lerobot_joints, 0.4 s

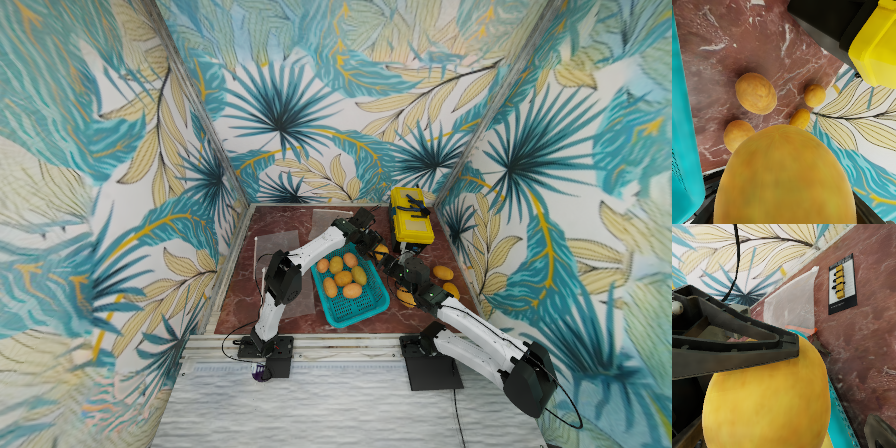R joints 31 51 27 2 5 52, 283 -143 197, 82 43 -39, 3 -71 -71, 92. L joints -46 119 111 -46 30 -83, 310 -135 201, -2 -71 -70, 47 -62 62, 65. Camera -107 58 905, 62 -2 -78, -1 -100 2
{"right_j1.pos": 31.3, "right_j2.pos": 50.6, "right_j3.pos": 27.1, "right_j4.pos": 1.5, "right_j5.pos": 5.2, "right_j6.pos": 51.6, "right_grip.pos": 99, "left_j1.pos": -45.8, "left_j2.pos": 119.5, "left_j3.pos": 111.3, "left_j4.pos": -45.5, "left_j5.pos": 30.0, "left_j6.pos": -83.2, "left_grip.pos": 70}

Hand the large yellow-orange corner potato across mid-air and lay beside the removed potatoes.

{"right_j1.pos": 30.2, "right_j2.pos": 56.3, "right_j3.pos": 28.3, "right_j4.pos": 8.5, "right_j5.pos": 4.7, "right_j6.pos": 51.6, "right_grip.pos": 100, "left_j1.pos": -45.8, "left_j2.pos": 119.5, "left_j3.pos": 111.3, "left_j4.pos": -45.5, "left_j5.pos": 30.0, "left_j6.pos": -83.2, "left_grip.pos": 27}
